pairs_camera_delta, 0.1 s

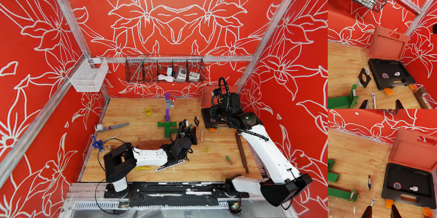R 282 -8 743, -5 -23 97, 96 -27 -1, 20. L 164 115 772, 46 -59 66, 82 0 -57, 31. Camera 881, -1 -65 -76

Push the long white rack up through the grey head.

R: position x=-4 y=+0 z=-4 rotation rx=-0.1 ry=-2.1 rz=-0.8 grip=-1 | L: position x=+17 y=+36 z=+4 rotation rx=-4.0 ry=-8.7 rz=+22.1 grip=+1
